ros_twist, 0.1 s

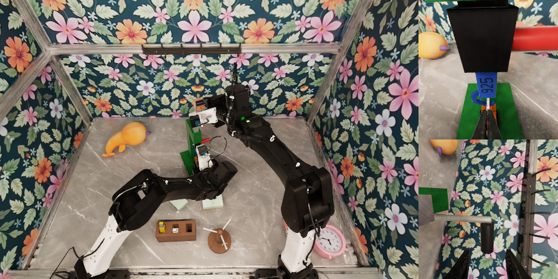R 502 -52 321, 75 56 -34, 32 14 94, 40. L 427 -16 95, 90 35 -26, 36 -93 -2, 2. Camera -125 -60 885, 64 0 -77, -1 -100 -1

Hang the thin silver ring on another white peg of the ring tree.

right_twist: {linear: {x: 0.000, y: 0.000, z: 0.000}, angular: {x: 0.00, y: 0.00, z: 0.00}}
right_gripper: {position: 0.040}
left_twist: {linear: {x: 0.001, y: -0.004, z: 0.005}, angular: {x: 0.00, y: 0.00, z: 0.00}}
left_gripper: {position: 0.000}
